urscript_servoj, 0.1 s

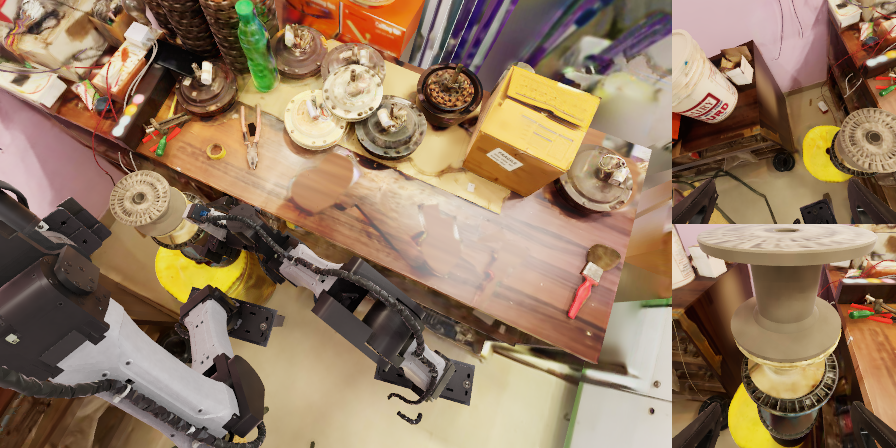R joints 67 123 69 34 -19 -6, 172 322 107, 4 95 -32, 100 -5 -1, 93. L joints 57 50 92 -85 -20 3, 42 399 377, 9 76 -64, 90 -33 -27, 93. Camera 48 -14 820, 27 7 -96, 26 -97 0
servoj([1.1706, 2.1419, 1.2108, 0.5859, -0.3310, -0.0982]) # right
rq_move(2) # right
servoj([0.9911, 0.8706, 1.6047, -1.4780, -0.3502, 0.0496]) # left
rq_move(1) # left

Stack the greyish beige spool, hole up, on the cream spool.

servoj([1.1620, 2.1167, 1.2258, 0.6468, -0.3548, -0.0768]) # right
rq_move(0) # right
rq_move(0) # left
